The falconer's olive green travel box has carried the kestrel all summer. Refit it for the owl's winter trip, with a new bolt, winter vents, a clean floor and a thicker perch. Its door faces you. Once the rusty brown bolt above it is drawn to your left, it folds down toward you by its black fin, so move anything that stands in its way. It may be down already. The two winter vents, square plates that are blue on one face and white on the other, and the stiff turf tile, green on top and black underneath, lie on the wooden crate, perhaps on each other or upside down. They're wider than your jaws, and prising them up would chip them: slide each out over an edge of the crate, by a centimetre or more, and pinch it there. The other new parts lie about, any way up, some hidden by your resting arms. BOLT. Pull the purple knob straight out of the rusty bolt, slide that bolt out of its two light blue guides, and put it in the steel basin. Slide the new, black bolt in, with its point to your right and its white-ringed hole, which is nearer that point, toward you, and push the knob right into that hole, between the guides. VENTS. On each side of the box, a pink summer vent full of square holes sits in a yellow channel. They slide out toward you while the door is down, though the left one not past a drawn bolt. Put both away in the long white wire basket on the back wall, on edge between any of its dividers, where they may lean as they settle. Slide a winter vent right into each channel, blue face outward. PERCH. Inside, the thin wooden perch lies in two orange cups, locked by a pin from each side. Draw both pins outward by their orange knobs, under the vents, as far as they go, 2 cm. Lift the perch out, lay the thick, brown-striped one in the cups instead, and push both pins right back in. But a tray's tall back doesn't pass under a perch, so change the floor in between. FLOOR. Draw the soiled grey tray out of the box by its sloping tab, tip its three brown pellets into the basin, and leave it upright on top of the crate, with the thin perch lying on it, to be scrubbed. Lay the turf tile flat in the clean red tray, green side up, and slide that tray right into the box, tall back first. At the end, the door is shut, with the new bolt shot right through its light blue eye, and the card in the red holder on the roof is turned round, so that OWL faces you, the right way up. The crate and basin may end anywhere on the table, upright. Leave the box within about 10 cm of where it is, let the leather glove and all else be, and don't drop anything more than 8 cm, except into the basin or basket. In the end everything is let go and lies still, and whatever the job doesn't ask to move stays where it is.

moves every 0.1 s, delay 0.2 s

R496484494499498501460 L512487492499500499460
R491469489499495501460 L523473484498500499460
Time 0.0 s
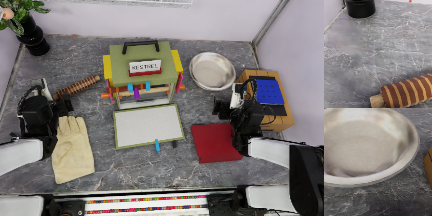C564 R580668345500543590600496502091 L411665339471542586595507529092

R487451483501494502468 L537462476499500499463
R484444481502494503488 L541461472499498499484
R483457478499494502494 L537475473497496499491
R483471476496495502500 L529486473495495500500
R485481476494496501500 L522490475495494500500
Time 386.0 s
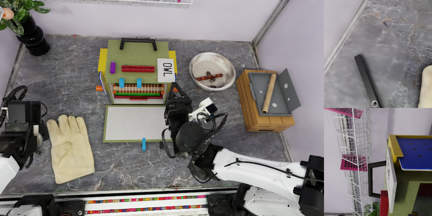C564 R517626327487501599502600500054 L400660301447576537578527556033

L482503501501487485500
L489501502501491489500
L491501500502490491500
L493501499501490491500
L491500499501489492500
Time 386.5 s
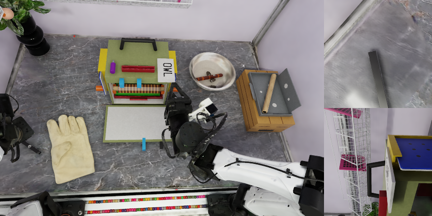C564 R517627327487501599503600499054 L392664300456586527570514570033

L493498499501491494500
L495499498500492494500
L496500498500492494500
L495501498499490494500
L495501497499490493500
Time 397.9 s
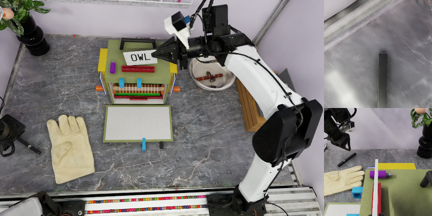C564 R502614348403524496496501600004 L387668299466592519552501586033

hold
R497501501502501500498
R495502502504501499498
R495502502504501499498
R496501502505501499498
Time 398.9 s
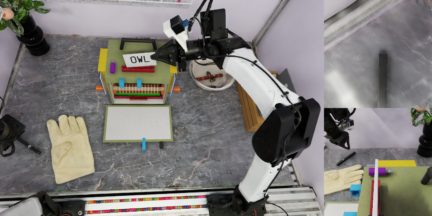C564 R501617348403524496496501600004 L387668299466592519552501586033

R494500501503502499498
R491499501503502499498
R493498500503501502498
R496496499502500506498
R499497499502500508498
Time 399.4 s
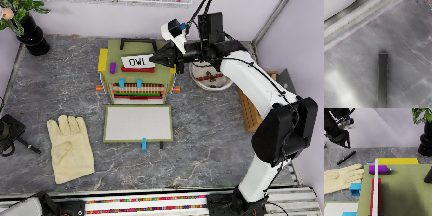C564 R500619348403524496496502600004 L387668299466592519552501586033

R502497499502500509498
R502496499502501507498
R502497500502501506498
R502498500502501506498
R503500500502501506498
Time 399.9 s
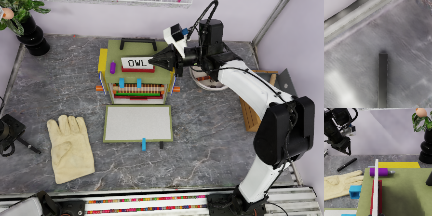C564 R500621348401515495495502600004 L387668299466592519552501586033

R502499500502502504498
R502500501501502502498
R501502501
R501503501
R500503501
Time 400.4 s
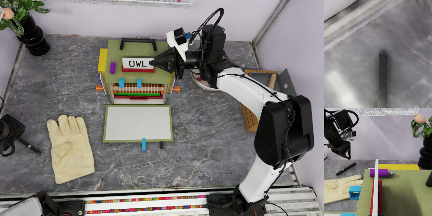C564 R500622348401509495495500600004 L387668299466592519552501586033

R500503501
R500503501
R500503501
R500503501
R501503501
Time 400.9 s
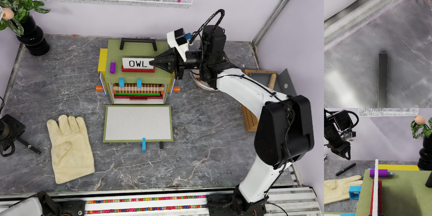C564 R500622348400508495495499600004 L387668299466592519552501586033

R501503501
R501503501
R500503501
R500503500
R501503500
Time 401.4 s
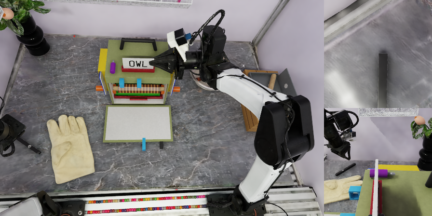C564 R500622348400508495495499600004 L387668299466592519552501586033

R501503501
R500503500
R500503500
R500503500499500499526
R500503500499501499526
R500500500500500500518
R499492502504499502500
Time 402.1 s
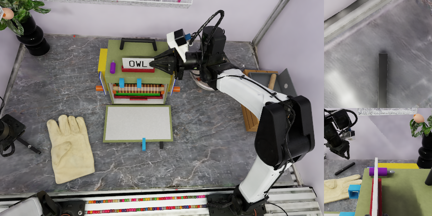C564 R500623348400509496496499600010 L387668299466592519552501586033

R499488502506499502500
R499488502506499502500
R499489502506499502500
R499490501505499502500
R506492499504498502500
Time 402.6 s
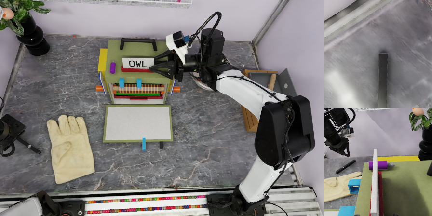C564 R501626348401511497498504600028 L387668299466592519552501586033

R513494498503498501500
R521495495500499500507
R528495494498501498507
R528496489495506496500
R525496483493510493500
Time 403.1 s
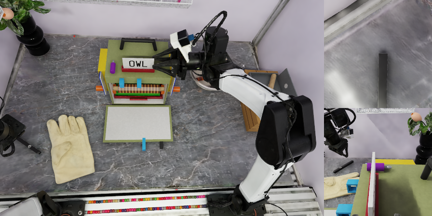C564 R504624349400510498497499600033 L387668299466592519552501586033

R514501474489514492500
R506509471485518490500
R502519469483520488500
R500522469482522488500
R502524470483523487500
